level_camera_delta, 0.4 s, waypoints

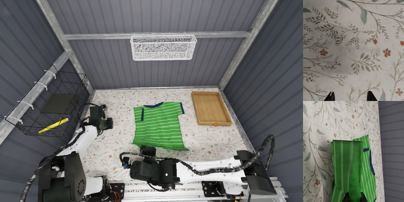R -48 629 218, -36 51 78, 8 -81 58, 11. L -287 705 404, -5 82 57, 99 -1 10, 37. Camera 794, -1 77 64, 100 1 0

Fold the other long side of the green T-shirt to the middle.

R500558462499503492489 L500500501500500500500
